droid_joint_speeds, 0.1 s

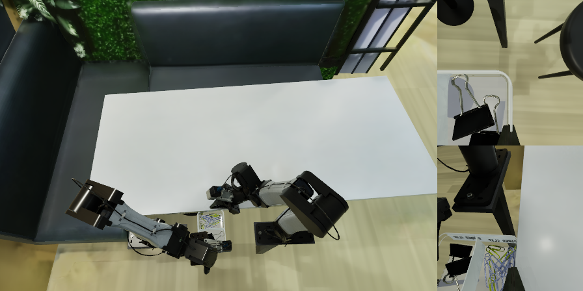R joints 40 82 13 17 -51 -35, 95 25 35, -22 84 -49, 98 16 -14, 0. L joints -113 63 14 -19 -10 -23, -48 39 -14, 2 -41 -91, -100 -4 0, 2. Camera -134 -10 965, 46 1 -89, -2 -100 -2

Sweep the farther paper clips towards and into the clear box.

[-1.36, 0.23, 0.77, -2.41, -0.42, -2.06, 1.00, 0.00, 0.00, 0.00, 0.00, 0.00, 0.00, 1.00]
